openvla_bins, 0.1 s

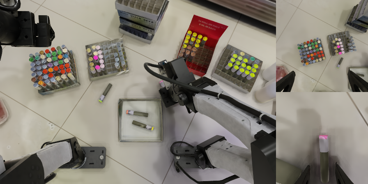R 112 6 724, -13 1 99, 91 -40 13, 41. L -253 -136 460, 1 -17 99, 100 1 -1, 92. Camera 710, -1 -31 -95

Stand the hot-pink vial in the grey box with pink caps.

128 128 129 128 128 128 110 128 128 128 128 128 128 255
